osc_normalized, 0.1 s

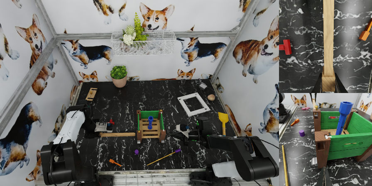R 219 -130 85, 20 93 -31, 98 -19 5, 0. L 225 289 113, -1 -25 -97, -100 2 0, 18. Camera -130 61 891, 64 -1 -76, -3 -100 -1

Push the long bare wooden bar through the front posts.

[0.001, 0.020, -0.005, 0.002, -0.005, 0.001, 1.00, -0.002, 0.003, 0.000, 0.006, 0.001, -0.001, 1.00]
